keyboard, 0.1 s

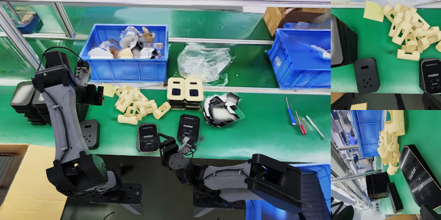R -23 738 326, -50 26 83, 7 96 -26, 84. L -287 567 429, 2 89 45, 100 0 -3, 92. Camera 846, -1 83 55, 100 1 0

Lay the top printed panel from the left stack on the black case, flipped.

R> d2 r9 s1
